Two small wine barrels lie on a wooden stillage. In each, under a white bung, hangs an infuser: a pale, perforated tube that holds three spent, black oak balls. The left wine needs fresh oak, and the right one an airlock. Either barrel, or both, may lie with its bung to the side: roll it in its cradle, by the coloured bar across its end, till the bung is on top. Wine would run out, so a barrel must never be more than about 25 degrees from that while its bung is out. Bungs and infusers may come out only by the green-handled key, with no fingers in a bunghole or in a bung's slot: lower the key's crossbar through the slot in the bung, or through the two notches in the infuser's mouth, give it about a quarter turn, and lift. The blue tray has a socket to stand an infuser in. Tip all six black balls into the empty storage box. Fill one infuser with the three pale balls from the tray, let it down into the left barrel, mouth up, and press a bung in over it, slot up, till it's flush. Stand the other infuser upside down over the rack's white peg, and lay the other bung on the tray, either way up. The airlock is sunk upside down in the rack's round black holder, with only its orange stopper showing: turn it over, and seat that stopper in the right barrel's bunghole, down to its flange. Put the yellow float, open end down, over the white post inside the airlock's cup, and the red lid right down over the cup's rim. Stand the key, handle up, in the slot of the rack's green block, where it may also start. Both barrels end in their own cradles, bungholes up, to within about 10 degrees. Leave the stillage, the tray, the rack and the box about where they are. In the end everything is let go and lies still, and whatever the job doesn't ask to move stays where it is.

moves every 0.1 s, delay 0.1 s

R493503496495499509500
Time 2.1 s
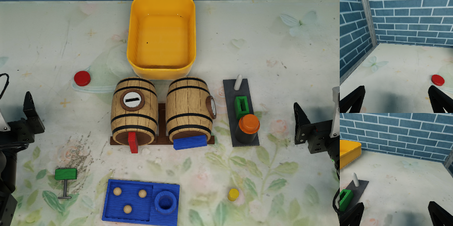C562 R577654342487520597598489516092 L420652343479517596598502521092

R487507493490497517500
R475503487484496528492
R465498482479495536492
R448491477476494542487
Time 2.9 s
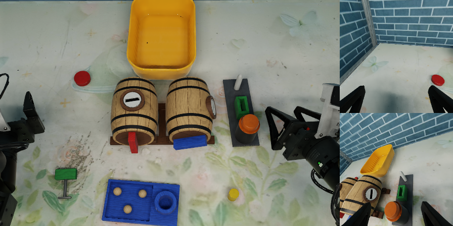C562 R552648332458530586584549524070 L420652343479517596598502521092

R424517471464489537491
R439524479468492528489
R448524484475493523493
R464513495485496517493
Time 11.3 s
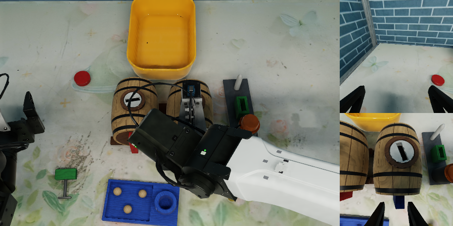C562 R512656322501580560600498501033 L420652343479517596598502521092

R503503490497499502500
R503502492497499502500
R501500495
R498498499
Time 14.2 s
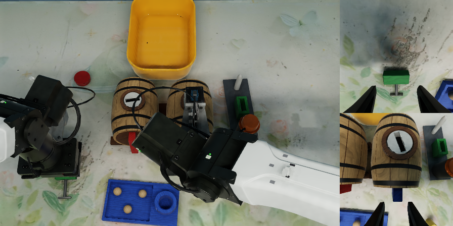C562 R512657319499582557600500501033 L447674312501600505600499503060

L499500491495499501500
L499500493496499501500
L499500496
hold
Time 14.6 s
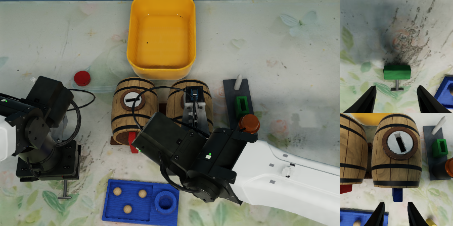C562 R512657319499582557600500501033 L447674310500600501600500504060

hold
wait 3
L500502504502501500500
L501504507
L501508510503502500500
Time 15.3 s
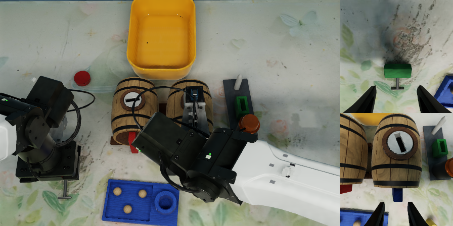C562 R512657319499582557600500501033 L447674310500600500600500505060

L502511512503502501500
L502511511503502500500
L502511510503502500500
L500512508503501500500
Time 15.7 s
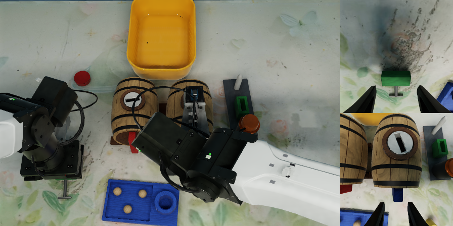C562 R512657319499582557600500501033 L448677312500600500600500504060

L500514505
L498514502
L497514499
L497511498
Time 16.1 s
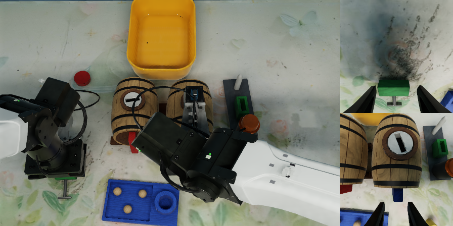C562 R512657319499582557600500501033 L448680313500600501600500504060

L498509499
L498507499
L497506498
L497506497
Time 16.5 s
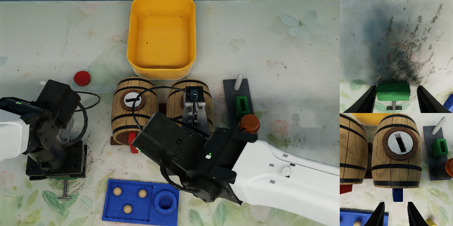C562 R512657319499582557600500501033 L448681313501600502600499504060

L497505497
L497504498
L498502500
L498501501
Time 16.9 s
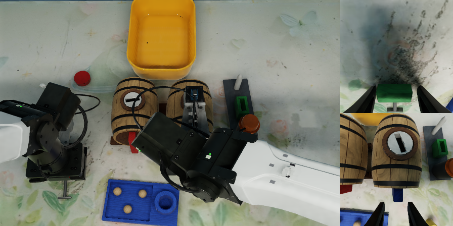C562 R512657320499582557600500501033 L448682312500600502600499504060

hold
L499501501500501501460
L499501501500501501460
L500501500500501500460
L500501500500500500460
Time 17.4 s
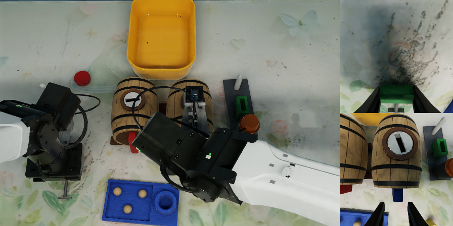C562 R512657320499582557600500501033 L448682313500600502600500503044

L500501500500500500460
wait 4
R493500494494501506500 L500497500
R486500489488501512500 L500493501
R477491484479503523500 L503486506503501498490
R471484479471504530500 L506479510505503497490
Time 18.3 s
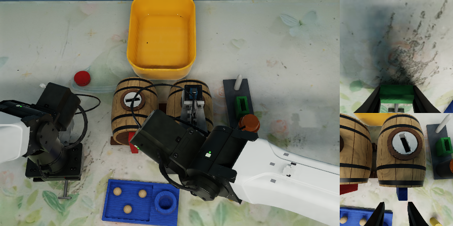C562 R509655319492585552600509500033 L448682313500600502600500503044

R469471481465507537500 L514468517512509493490
R466459480460507542500 L522458523519514489490
R466453479457507544494 L532442526530522484490
R466450477454505545494 L540433525537529481490
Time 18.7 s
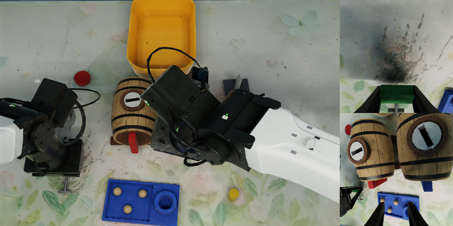C562 R501647320467589533591539485032 L450676316505599512600496495044

R466451476453502544494 L543425513542535481490
R466451476452499544500 L544420505544538482490
R468455478451496541500 L544415500548539484490
R468458481451493540500 L544411499551539486490
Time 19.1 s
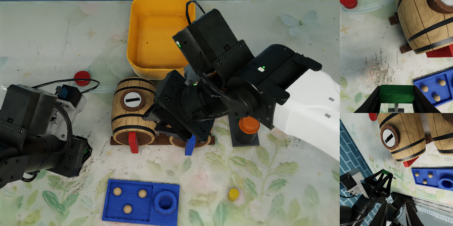C562 R493631319433574506565563458026 L460657319530585544591488461044

R473466485455492534500 L543409495555538488490
R477470486459491529500 L542406493558537489490
R484478488468491521495 L540405489560534491490
R489485489475492515495 L538404486562532491490
